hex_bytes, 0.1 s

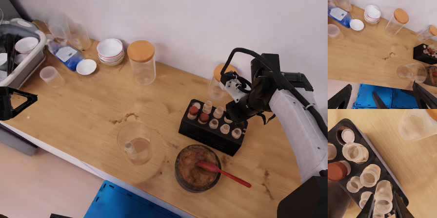R 220 579 299, -15 96 24, 88 2 48, 28. L -337 392 243, 38 71 59, 92 -31 -23, 92. Camera 703, 0 88 48, 100 0 0

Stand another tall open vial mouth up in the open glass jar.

83B7FC72C7FA801810D51800800800800800800000
